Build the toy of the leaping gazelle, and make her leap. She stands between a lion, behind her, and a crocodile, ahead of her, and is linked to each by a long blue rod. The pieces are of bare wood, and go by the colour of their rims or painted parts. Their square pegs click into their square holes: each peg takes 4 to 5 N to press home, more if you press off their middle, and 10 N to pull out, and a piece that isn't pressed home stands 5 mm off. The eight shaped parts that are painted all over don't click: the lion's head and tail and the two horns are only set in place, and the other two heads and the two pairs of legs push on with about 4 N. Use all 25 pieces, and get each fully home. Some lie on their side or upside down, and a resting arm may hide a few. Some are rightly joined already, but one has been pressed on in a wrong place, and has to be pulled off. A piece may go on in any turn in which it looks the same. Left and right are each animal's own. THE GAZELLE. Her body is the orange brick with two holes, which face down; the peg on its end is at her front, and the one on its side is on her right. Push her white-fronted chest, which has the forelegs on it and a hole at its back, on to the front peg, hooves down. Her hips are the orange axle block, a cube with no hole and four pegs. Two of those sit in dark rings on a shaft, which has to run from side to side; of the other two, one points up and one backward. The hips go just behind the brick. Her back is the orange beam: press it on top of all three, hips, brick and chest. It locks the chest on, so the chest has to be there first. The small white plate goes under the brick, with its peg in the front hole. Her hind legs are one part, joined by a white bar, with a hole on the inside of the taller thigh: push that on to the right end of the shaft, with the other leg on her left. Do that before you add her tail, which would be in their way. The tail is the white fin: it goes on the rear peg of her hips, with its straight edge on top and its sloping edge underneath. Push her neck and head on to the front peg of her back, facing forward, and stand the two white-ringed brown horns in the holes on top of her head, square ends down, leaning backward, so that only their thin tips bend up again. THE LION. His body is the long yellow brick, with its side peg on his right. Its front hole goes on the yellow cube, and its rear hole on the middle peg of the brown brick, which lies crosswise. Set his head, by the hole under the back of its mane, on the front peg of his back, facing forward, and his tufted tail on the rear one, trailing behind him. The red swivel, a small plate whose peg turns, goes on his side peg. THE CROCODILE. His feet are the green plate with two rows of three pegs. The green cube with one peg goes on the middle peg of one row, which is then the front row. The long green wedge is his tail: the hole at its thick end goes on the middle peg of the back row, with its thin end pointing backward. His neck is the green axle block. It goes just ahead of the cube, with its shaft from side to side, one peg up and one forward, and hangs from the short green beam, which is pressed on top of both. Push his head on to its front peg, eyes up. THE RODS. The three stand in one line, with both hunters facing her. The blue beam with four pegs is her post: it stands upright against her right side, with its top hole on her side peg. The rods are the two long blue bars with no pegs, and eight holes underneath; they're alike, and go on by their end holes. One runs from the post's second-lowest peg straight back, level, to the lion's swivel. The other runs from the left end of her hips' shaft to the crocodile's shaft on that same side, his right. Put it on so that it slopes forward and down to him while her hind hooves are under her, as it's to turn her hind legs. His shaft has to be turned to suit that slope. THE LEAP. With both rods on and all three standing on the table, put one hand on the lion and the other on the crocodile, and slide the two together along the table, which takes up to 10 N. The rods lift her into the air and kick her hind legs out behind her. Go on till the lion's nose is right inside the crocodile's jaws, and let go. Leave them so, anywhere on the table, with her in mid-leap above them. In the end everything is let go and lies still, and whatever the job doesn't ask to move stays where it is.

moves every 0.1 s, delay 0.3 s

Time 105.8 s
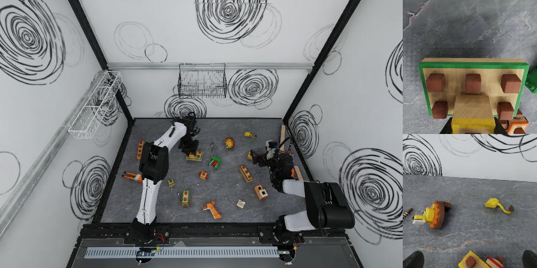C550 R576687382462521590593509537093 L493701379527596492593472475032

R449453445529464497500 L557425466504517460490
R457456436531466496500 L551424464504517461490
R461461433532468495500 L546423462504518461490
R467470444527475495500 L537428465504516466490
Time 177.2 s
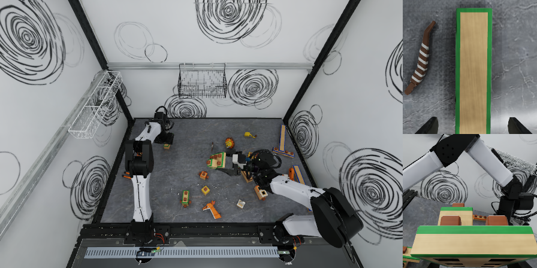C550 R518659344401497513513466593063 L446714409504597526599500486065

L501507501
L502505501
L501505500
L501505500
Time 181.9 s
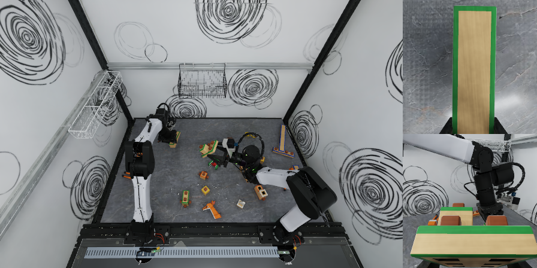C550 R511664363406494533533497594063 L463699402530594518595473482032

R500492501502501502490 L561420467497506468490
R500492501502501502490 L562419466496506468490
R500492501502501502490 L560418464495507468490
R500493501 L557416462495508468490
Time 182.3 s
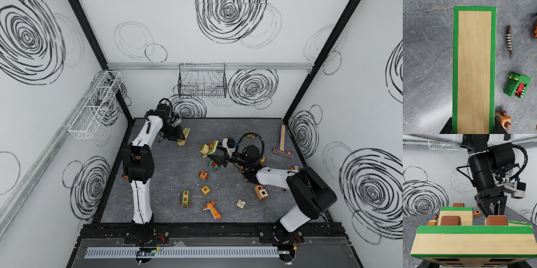C550 R511664363406494533533498594063 L478683394554583512584449481032

R500494500 L550418464496508470490
R500495500 L545421465497507472490
R500496499 L537437471500505479490
R500497499 L530450476502504485490
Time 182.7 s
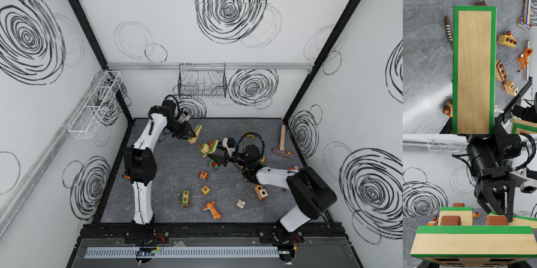C550 R511662363406493534534497594063 L494668386573568502567428481032

R500497499 L523465480503503489490
R500497499 L518477482502503492490
R500497499 L511480485502502493490
R500497499 L508477489503502494490
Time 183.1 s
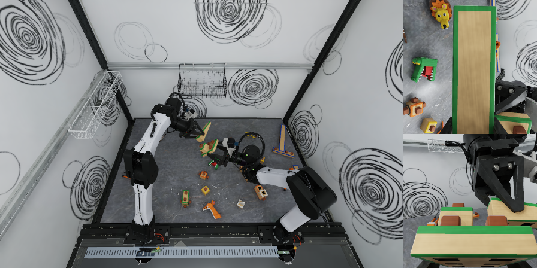C550 R511662363406493534534497594063 L503659380581558498557420480032

R500497499 L505472491505501494490
R500497499 L504470491505501494490
R500498499 L504470491505502494490
R500498499 L504471490505502494490
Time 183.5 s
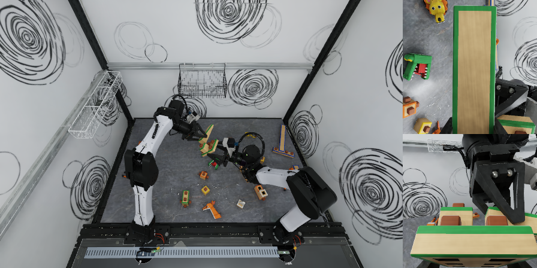C550 R511662363406492534534497594063 L505661379581558496557419483032

R500498499 L504472490504502494490
R500498499 L504472490504502494490
L504472490504502494490
L504472490504502494490
L504472490505502494490
L504474491504502495490
L503480493503501496490
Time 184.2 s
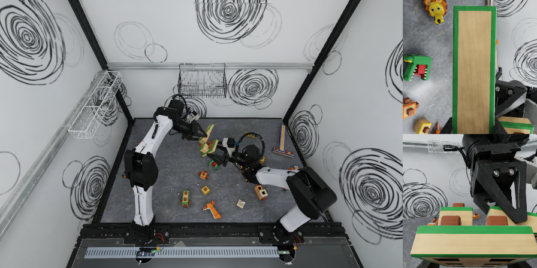C550 R510662363406492534534497594063 L505660379582557496556419482032

L503488496502501497490
L502491498
L502491498
L502491498
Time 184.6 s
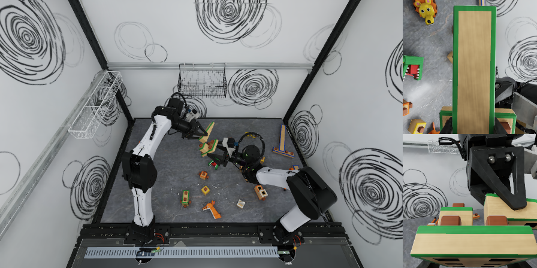C550 R510662363406492534534496594063 L506656377584555497553418480032

L502492498
L502491498
L502492498
L502492498
L501492498
L501492499
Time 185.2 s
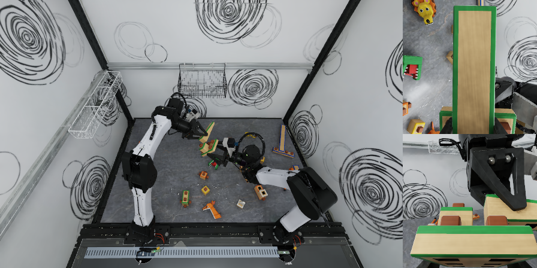C550 R510661363406492534534496594063 L506656377584554497553417480032

L501492498
L501492499
L501489494503500499490
L500486490504500498490
L500480485506500498490
L500477483507500497490
L500483489506500498490
L501491495503500499490
R501501502 L502504500499500500490
R501501502 L503513503497500500490
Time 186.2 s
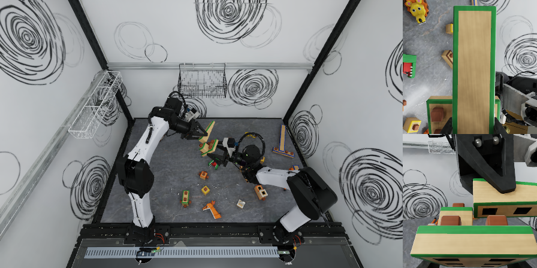C550 R510661362406492533534496594063 L505649372585552500551418475032

R501501501 L503516503496500500490
L503518503496500501490
L503515502496500501490
R501501502 L503515502496500501490
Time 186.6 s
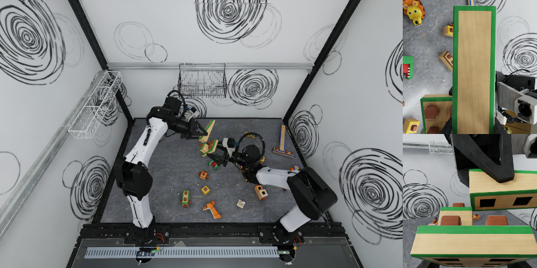C550 R510661362406492533534496594063 L505649372585552501550418474032

R501501502 L503517503495500501490
L503519503494500501490
L503519503495500501490
L503518503495501501490
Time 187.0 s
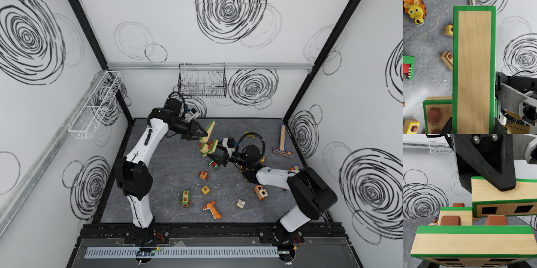C550 R510661362406492533534496594063 L506651372585552500551417476032

L502517503495501501490
L502514503496501501490
L502513502496501501490
L502512502497501501490
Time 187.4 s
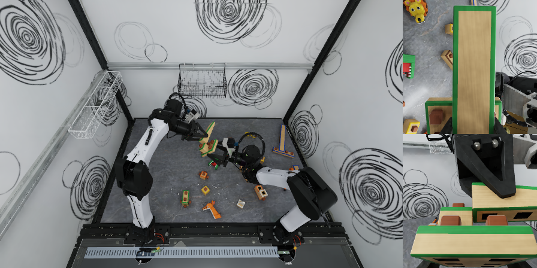C550 R510661362406492533534496594063 L506652372585552500551417477032

L502512502497501501490
L502512502497501501490
L502512502497501501490
L502512502497501501490
L501511502497501501490
L501507501
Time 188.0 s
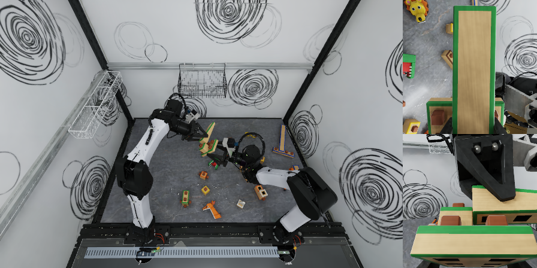C550 R510661362406492534534496594063 L506653372585553499551417477032

L500503500
hold
hold
hold
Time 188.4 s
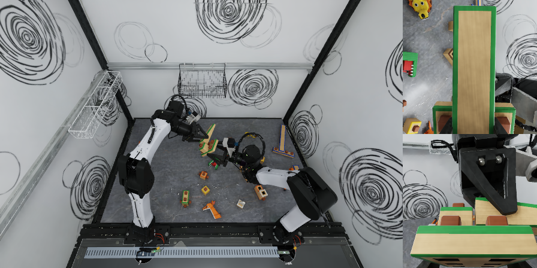C550 R510661362406491534534496594063 L507656373584553497552417479032

L494491499503498499490
L488483499505496499490
L489484499505497499490
L491482498505497499490
L494487499504498499490
L497492499503499500490
L499495499
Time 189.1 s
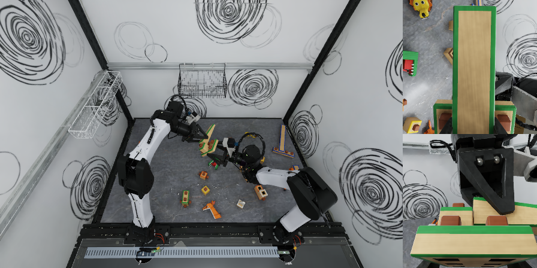C550 R510661362406491534534496594063 L506655372585553498552417479032

L500497499502499500490
L501499499501500500490
L501500500
hold
hold
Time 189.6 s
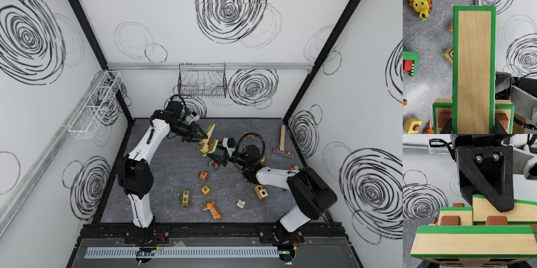C550 R510661362406492534534496594063 L506655372585553498552417479032

hold
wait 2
L500498500
L500497500
L499497500
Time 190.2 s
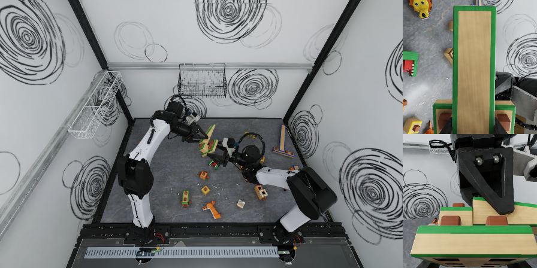C550 R510661362406492534534496594063 L506656372585553498552417479032

L499496499
L499496499
L499496499
L499496499
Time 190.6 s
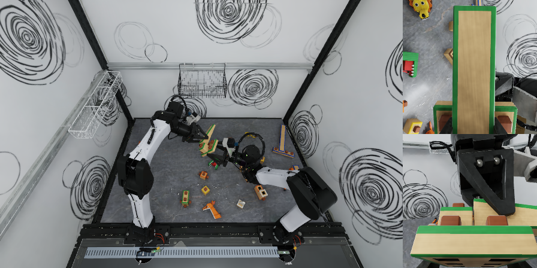C550 R510661362406492534534496594063 L506656372585553498552417479032

L499496499
L499496499
L499496499
L499497499
L499498500
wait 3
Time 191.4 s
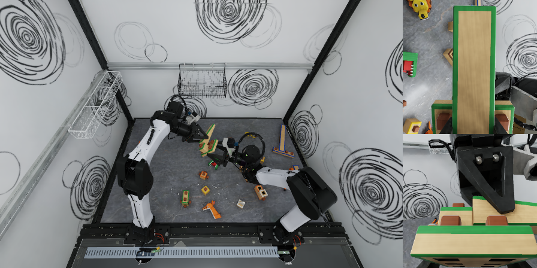C550 R510661362406492533534496594063 L506655372585553499551417478032

L501501500
L502502500
L502502500
L503502499500501500490
L502502500
L502502500
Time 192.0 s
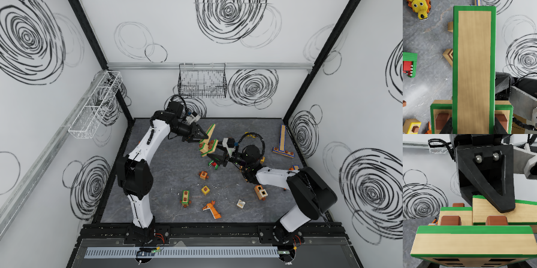C550 R510662362406492534534496594063 L507656372585553498551417479032

L503503499
L504504499499501500490
L504503499
L505502498
L508497497501501498490
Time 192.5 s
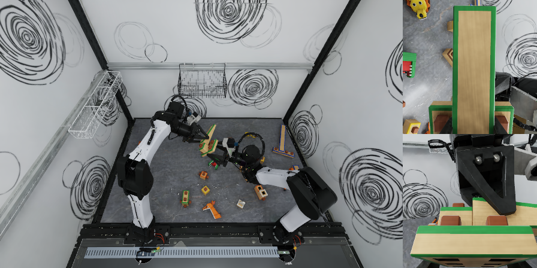C550 R510662363406492534534497594063 L507656372585553498551417478032

L510492496502501496490
L507496493499501498490
L503499490497501499490
L500505495497500502490
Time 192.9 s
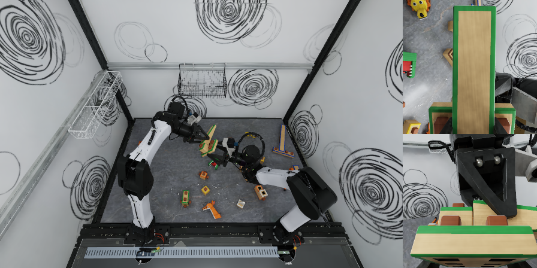C550 R510662363406492534534496594063 L508657372585553498551417479032

L498509499498499504490
L497511501498499504490
L499505504501499503490
L501500507503499501490
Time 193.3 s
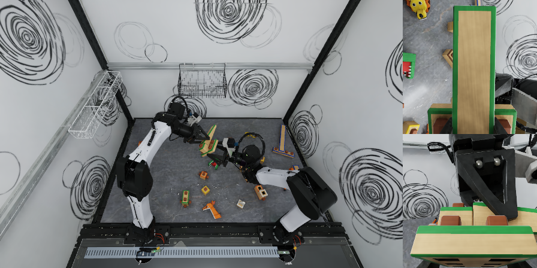C550 R510662362406492533534496594063 L508657372585553499552417479032

L501500504502500500490
L502500500500501500490
L502500497499501499490
L502499498
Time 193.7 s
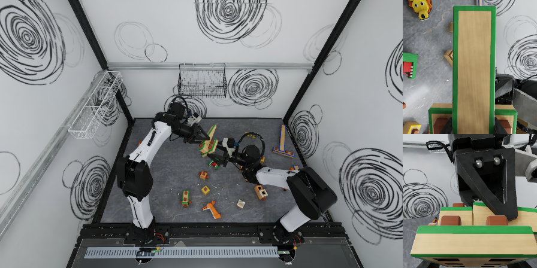C550 R510662363406492534534497594063 L508657372584554500552418478032

L502500498
L502500498
L502500498
L502499498
L502499498
L502500498
L502500498
L502499498
L502499498
L502500498
L502500498
L502500498
L502500498
L502500498
L502500498
L502500498
L501500498
L501500498
L501500498
L501500498
L501500498
L501500498
L501500498
hold
R500492498502500502490 L505504496497502500490
R499485497504499504490 L509509494495503501490
R499478496507499505490 L511511492494504501490
R498472495509499506490 L512514490493504501490
R498466494511499508490 L512517489491505502490
